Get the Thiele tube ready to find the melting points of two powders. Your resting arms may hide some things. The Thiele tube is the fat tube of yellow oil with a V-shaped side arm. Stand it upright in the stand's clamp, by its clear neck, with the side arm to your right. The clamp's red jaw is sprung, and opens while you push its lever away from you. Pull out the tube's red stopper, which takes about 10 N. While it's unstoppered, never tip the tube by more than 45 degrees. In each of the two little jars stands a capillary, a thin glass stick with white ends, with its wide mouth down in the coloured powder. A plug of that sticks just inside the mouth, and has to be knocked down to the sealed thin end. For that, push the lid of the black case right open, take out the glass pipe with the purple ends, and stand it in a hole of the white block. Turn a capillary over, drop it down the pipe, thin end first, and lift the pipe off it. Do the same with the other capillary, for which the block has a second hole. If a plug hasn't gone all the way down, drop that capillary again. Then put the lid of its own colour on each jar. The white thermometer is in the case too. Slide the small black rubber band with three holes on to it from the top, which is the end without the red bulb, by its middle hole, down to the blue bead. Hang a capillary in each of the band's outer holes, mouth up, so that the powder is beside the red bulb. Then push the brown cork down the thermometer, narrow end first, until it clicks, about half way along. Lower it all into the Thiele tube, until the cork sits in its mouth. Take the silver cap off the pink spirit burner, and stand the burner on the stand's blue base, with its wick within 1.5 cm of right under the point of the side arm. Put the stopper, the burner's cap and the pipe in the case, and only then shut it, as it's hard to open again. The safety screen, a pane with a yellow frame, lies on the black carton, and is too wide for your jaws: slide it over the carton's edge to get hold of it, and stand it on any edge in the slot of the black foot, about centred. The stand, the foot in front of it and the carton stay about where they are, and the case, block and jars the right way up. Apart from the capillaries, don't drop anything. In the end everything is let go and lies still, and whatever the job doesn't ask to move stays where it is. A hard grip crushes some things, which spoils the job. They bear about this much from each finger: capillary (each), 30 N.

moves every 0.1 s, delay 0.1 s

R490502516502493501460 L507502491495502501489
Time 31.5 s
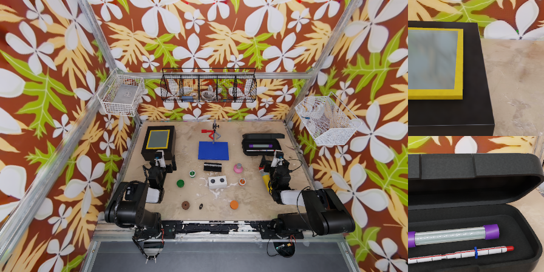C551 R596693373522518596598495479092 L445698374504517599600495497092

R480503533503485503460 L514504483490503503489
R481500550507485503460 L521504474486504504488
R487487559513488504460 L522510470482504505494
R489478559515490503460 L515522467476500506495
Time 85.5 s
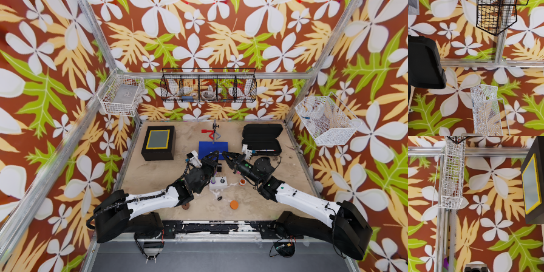C551 R520658356425501566501600499003 L516657352551502586500400502024

L500500501500499500481
L499500501500499500492
hold
hold
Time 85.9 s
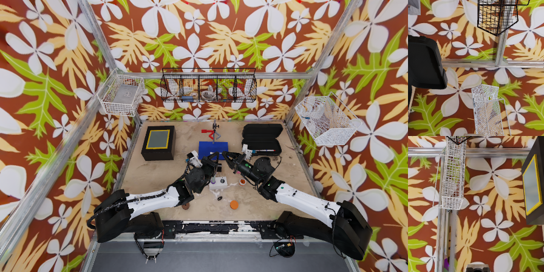C551 R520658356425501566501600499004 L516657352551502586501400502004

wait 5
R500500500500500500518
R500501500500500500518
R500500500500500500511
hold
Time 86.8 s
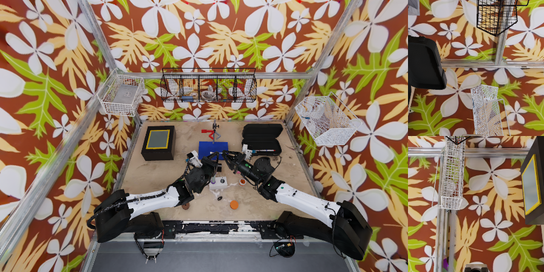C551 R520658356425501566501600499021 L516657352550502586501400502004

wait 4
R510500489505499496500 L505500497502503504500
R520501478510498492500 L509500494505507508500
R526507468519496484500 L511499489511512519500
R526514466526495477500 L512499485516517528500
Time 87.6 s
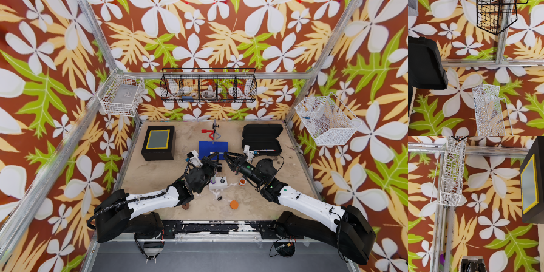C551 R524656350424499565506600508021 L517657351553502585506400498004

R523527469533496469505 L507497483522521537500
R521538471537496464505 L502498482525522544500
R515542475540496461509 L500502481527523549500
R509541479541496459506 L501506480527523552500
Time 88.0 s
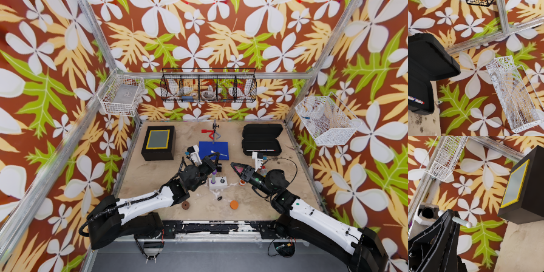C551 R530662340421501561532585541029 L516653348565503576536411473004

R500539485542496459509 L501512482526523554500
R495540488542496459506 L500517483525523556500
R487539493539495462500 L497522484523522556500
R483535499537495465500 L495525483521521556500
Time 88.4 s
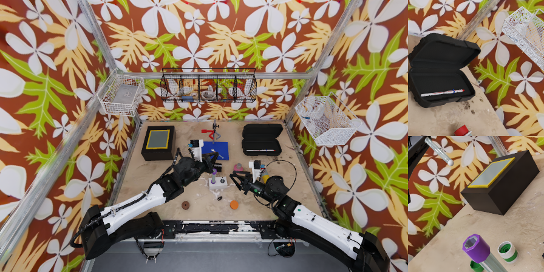C551 R527673334418510557555546570037 L515651346573516567563447444004

R479527505533496472500 L495532482517519551500
R477518507530496478500 L494536482513518547500
R481506508523497487500 L495541483507515539500
R484495508519498494500 L497542485502513532500
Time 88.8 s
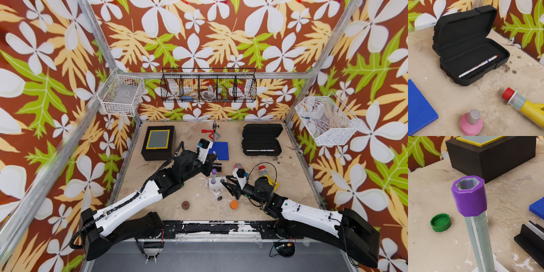C551 R518688333419525553557510582037 L513655343571536561569487428004

R490485508514500501500 L499540487500510522500
R494480507510501504500 L500536490500507515500
R498481506507501505500 L501526492500505509500
R499484505504501505500 L500523493499504507500
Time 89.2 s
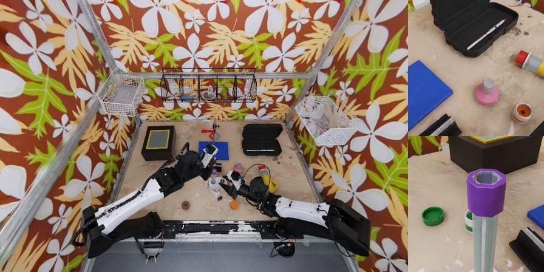C551 R516687334419522554555500583037 L512662341568545557565499424004

R499486504503501504500 L501518495498503505500
R499488504502502504500 L501516495498502504500
R500489504502501503500 L501516495497502504500
R501493503501501503500 L501515496497502503500
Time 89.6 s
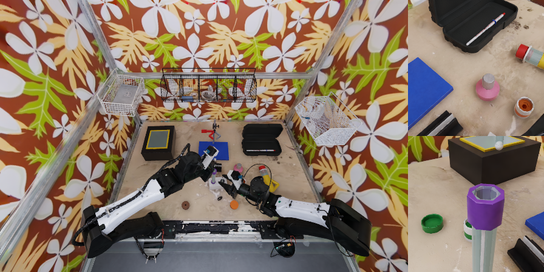C551 R516685335418519554555500583037 L512663340568546557564501423004

R501496501 L500514496497501503500
R500498500 L500511497498501502500
L500506498
L500502499
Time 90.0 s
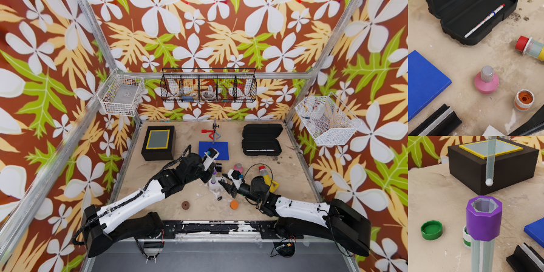C551 R516683335418517555555500583037 L512666340567549556563501423004

hold
hold
hold
R492503505 L500504500
R484505511 L500507500
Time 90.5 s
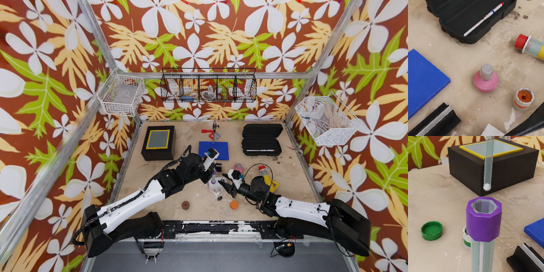C551 R515683335418517555556500583037 L512666339567549555563501422004

R479506515 L500510500
R479503515 L501507501
R481498513 L502503501
R482498512 L503500502502500497500
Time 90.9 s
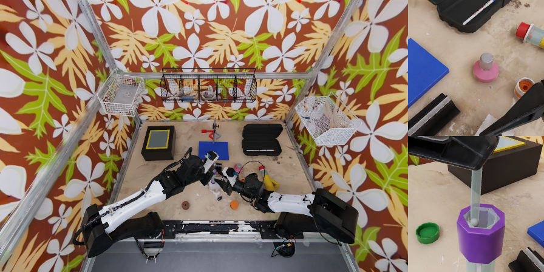C551 R509686340418519555556500583037 L511672339566552554563501422004

R487500508 L503497502503500497500
R492501503 L503495502503500497500
R497501500 L502495502502500497500
R497502499 L502494502502500497500
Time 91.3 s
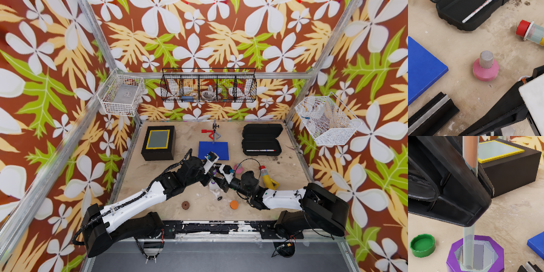C551 R507685342418517555556500583037 L511673339566552554563501422004

R497503499 L502493502502500497500
R497503499 L502493502502499498500
R498503499 L502493502502499498500
R498503499 L501494502
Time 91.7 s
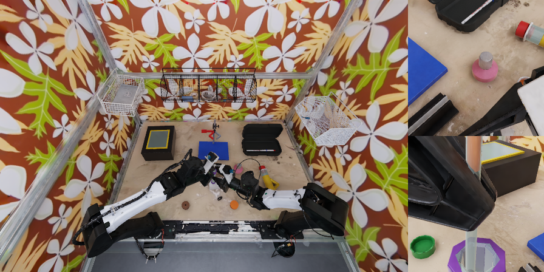C551 R506685342418517555556500583037 L512673338567551554562501422004

R499502500 L501494502502499498517
L500496501501499499517
L500497501501499499510
L499498501
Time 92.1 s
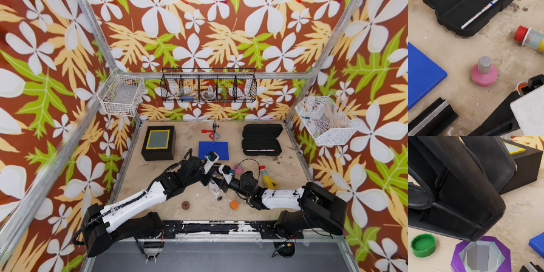C551 R506686342418518555556500583037 L512672339568550554562501422020

hold
hold
hold
hold
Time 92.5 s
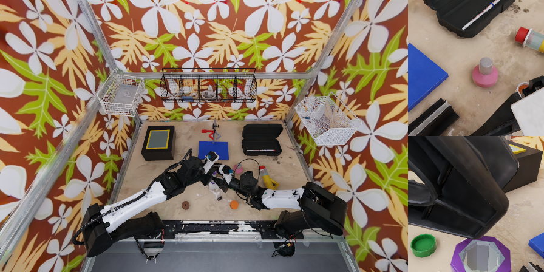C551 R506686342418518555556500583037 L512671339568549555563501422020

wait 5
R500500500500500500472 L492493493
R500500500500500500472 L483484486
R500500500500500500485 L474486483498499501500
R500500500500500500492 L470492484497497503500
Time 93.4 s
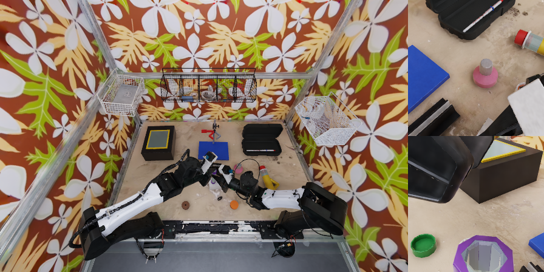C551 R506686342418518555556500583018 L508667336569547556563501422020

R500500500500500500492 L466515489493493506512
R500500500500500500492 L461535494490490508512
L451556498488485510522
L444569498486482511516
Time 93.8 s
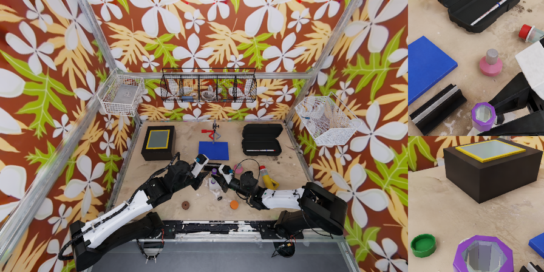C551 R506686342418518555556500583018 L498671334563551559568500427038

L442571497486481511509
L442567497486481510500
L443565498486481510515
L444564497486482509515
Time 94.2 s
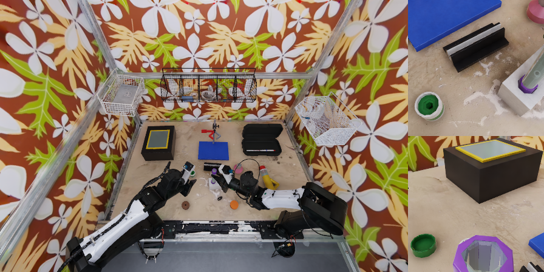C551 R506686342418518555556500583018 L479692334544563564582500443054

L451558495487484508508
L458552493489488507500
L471539493491493506500
L478530494493495504500
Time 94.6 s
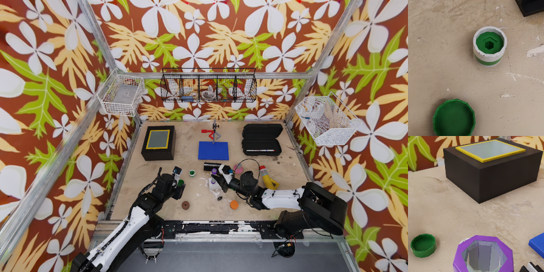C551 R506686342418518555556500583018 L463708334527572564592501460062

L489517495495499503500
L496510496496501501500
L501505497498502501500
L501504497498502500500
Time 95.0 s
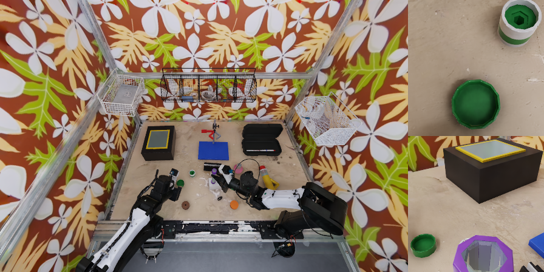C551 R506686342418518555556500583018 L461711333524574563593502463062

L501504497498502500500
L501505497498502500500
L500504497
L500504498
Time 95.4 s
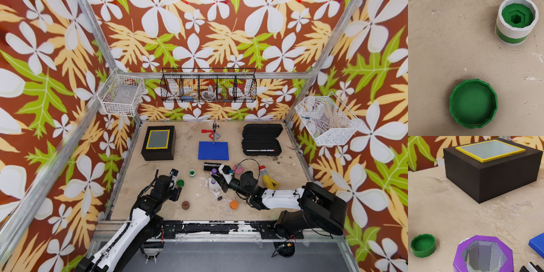C551 R506686342418518555556500583018 L461712333525574562592502461062

L500502499
L500502499
hold
hold
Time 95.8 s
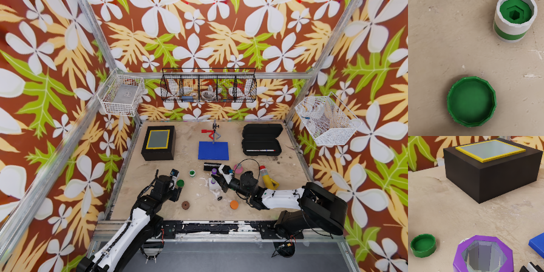C551 R506686342418518555556500583018 L461712333525575562592501461062

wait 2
R501495500501500501490 L502510508
R502489499502500502490 L504520515499499501500
R502482499504500504490 L506525520
R503476498505500505490 L509520524503499499500
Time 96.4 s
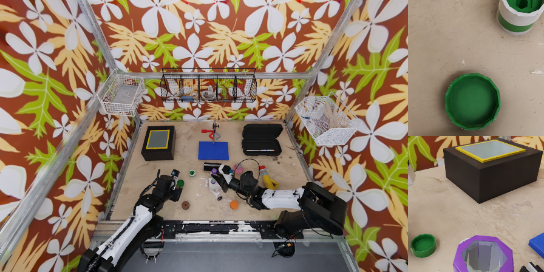C551 R506684342418516555556500583018 L461722334522581555592501461062

R503468498504500505490 L511509529508499497500
R503463498504500505490 L511503531510499496500
R502459499503500503490 L508500523508499497500
R501462499 L504499512505499498500
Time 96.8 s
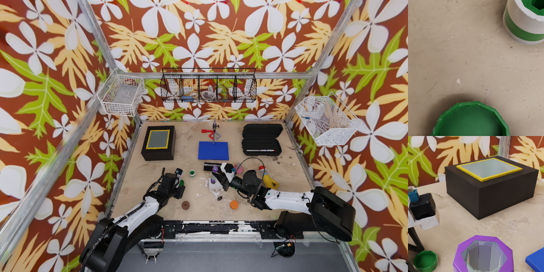C551 R507674342418509556556500583018 L464725341524577559592501461062

R502471499 L501500504
R502478498498500497490
R502492498497500497490
R502500498497500497490
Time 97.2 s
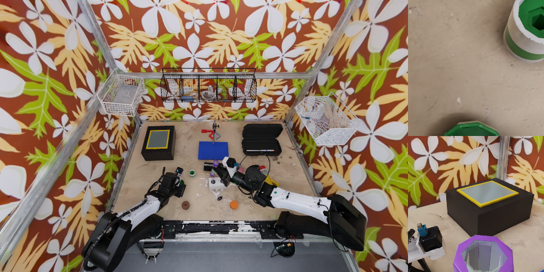C551 R507663342418507556556499583018 L464725342524576561592501461062

R502504498498500497490
R502502498
R502498498
R502496498
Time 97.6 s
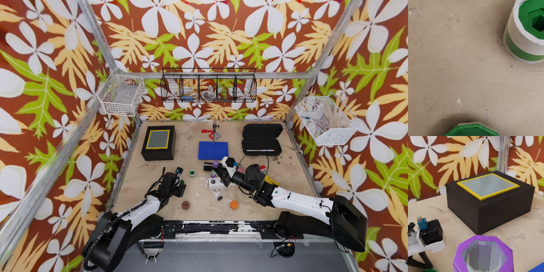C551 R507666342418511556556500583018 L464725342524576561592501461062

R501495498
R501495499
R500497499
hold
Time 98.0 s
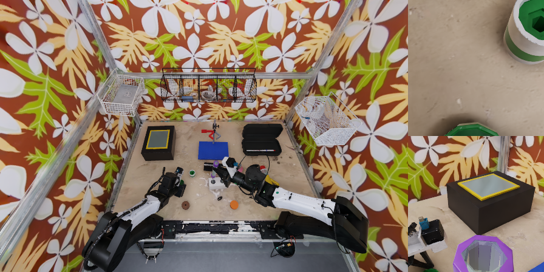C551 R507665341418511556556500583018 L464725342524576561592501461062

hold
hold
R507496500503492499490 L500500499500500501477
R514494499506483498490 L500500499500500501477
R536496522508488490490 L499500499500500501487
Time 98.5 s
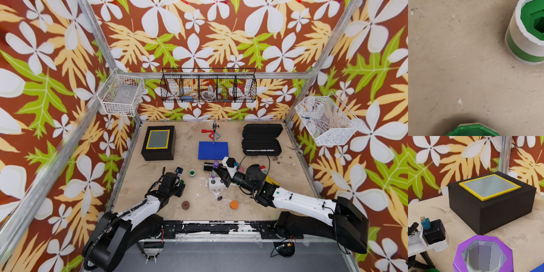C551 R509663342416510553553498585018 L464725342524576561593501462044

R552500541509495483490 L499500499499500500495
R553511545507497474490 L500500499499500500495
R547523540503496467490 L500500499499500500495
R543539534497495460490 L500500499499501500505
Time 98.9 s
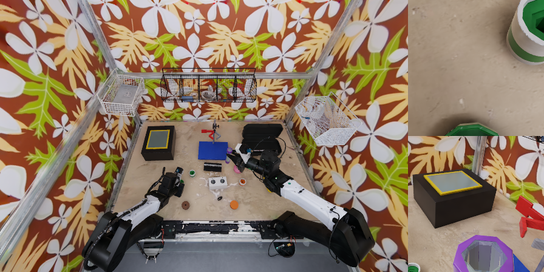C551 R528658360422518560557479580018 L464725342524576561593501462044

R545553534492495456490
R554564535487497452490
R562568535484499449490
R567569533481499447490
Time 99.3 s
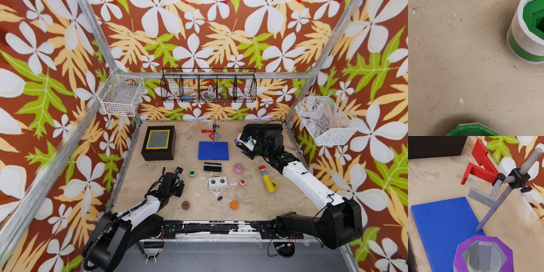C551 R542668376438550560546460580018 L464725342524576561593501462044

R572569531480499446490
R574569529479499447490
R574568527479499448490
R570565525480499451490
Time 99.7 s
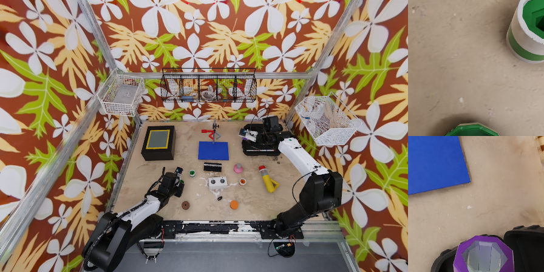C551 R561684392473580553526453584018 L464725342524576561592501462044

R567562525482498454490
R555559522483498463490
R544557520484499471490
R536553514487500478490
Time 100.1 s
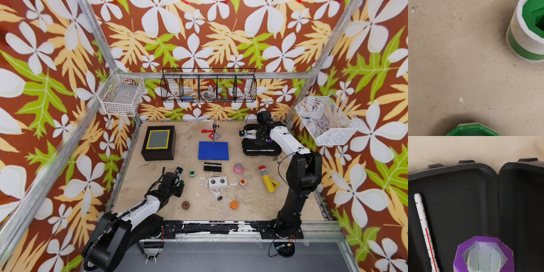C551 R576699404505590544508456589018 L464725342524576560592501462044

R532550510489500482490
R527547505491500488490
R522544507493500492490
R518540506495500496490
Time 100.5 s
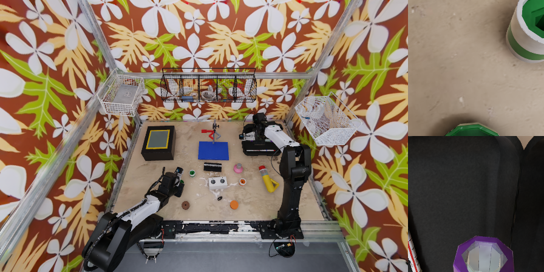C551 R583712409517591538503461592018 L464725342524576560592501462044

R514538504495500497490
R512536503495500498490
R512537501494500499490
R511533497494500499490
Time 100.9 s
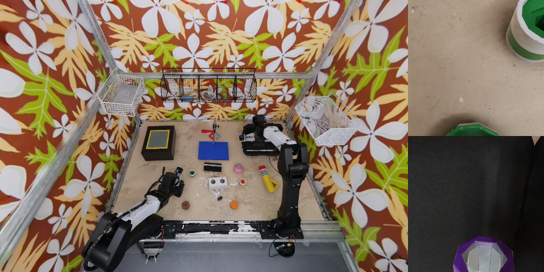C551 R584716412518590539502460591018 L464725342524576560592501462043

R510527494494500499490
R508522493494500499490
R507522491493500499490
R507522489493500499490
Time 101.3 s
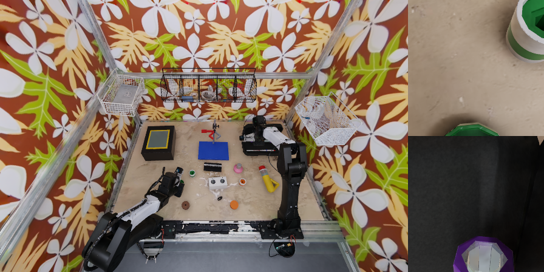C551 R585718413518590540502459591018 L464725342524576560592501462043

R507522489493500499490
R507521489493500499490
R505518490494500499490
R502512492496500500490
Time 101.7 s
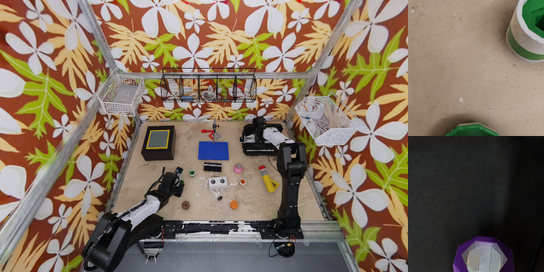C551 R587722412519591537502462593018 L464725342524576560592501462043

R500505495
R499500498
R499498499
R499498499
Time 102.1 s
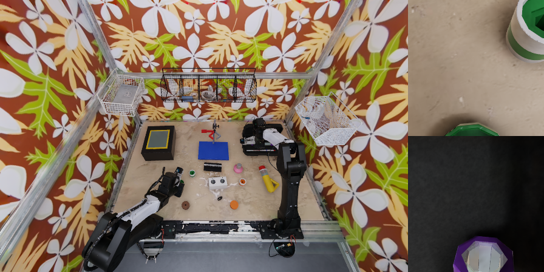C551 R587724410519592535502464593018 L464725342524576560592501462043

R499498499
R499498499
R500498500
R500498500
R500498500
R500498501
R500498501
R500498501500500500514 L509486499497499493500
R500498501500500500511 L517471498493498486500
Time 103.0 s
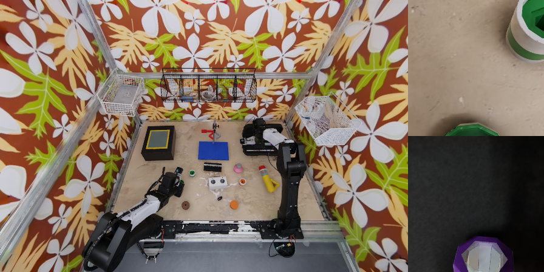C551 R587724410519592534502465594020 L464725341524577559592501462043

R490484495500502505509 L525459501485494478500
R481470489500504510500 L530452504479490471500
R464460479499508522500 L531451505470486467500
R450452474498512532500 L531453503462485465500
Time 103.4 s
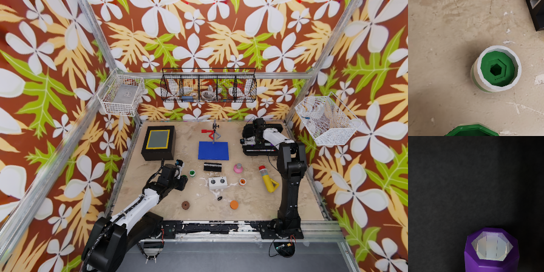C551 R585721407515594531507468594029 L473709345539577550592473470043

R434447465495516542509 L533451502458484463500
R425450457491518549509 L534448502457483462500
R421454449487520554505 L534448500455482461500
R420457443484522557500 L533447500453482461500
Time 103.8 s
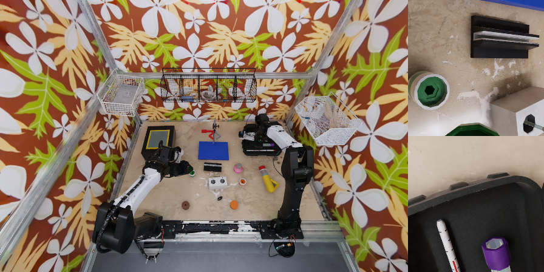C551 R568705398482594530533477591038 L482693350560575528578437502043

R422458443481524557511 L532448502452481461500
R422456448482526557511 L531448504452480462500
R425455457487524554507 L530455506455481464500
R429455463491522551500 L528460509459483467500
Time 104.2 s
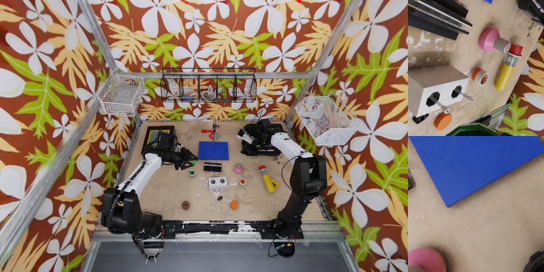C551 R548695379445580524558516580049 L491678354580559512548426547043

R436455475496521546508 L525468512469487471500
R443455485499520542508 L523472516479489475500
R448454493502519540507 L519477514491494480500
R452453496504519539500 L516484511498497484500
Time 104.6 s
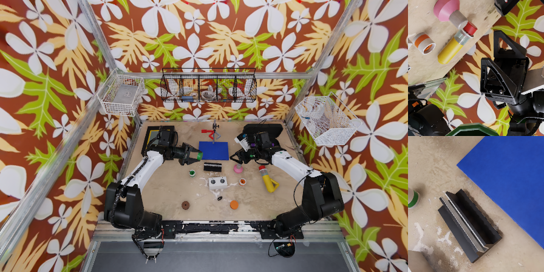C551 R532689369426558534563543564058 L496671358590542511522433571043

R456450497506519539500 L511488507501499489500
R460447499508521538500 L509490503502500493500
R458442493510518539500 L507493501502501496500
R455438485513514541500 L505496498501502497500
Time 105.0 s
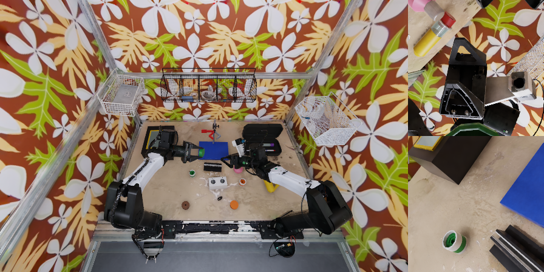C551 R520684364419536546558561554059 L498669360593535513516432571043

R459440481514508536500 L504498497501502498500
R466444481513504532500 L504498497
R482455493511504523500 L503499498
R493469499507504516500 L502500498
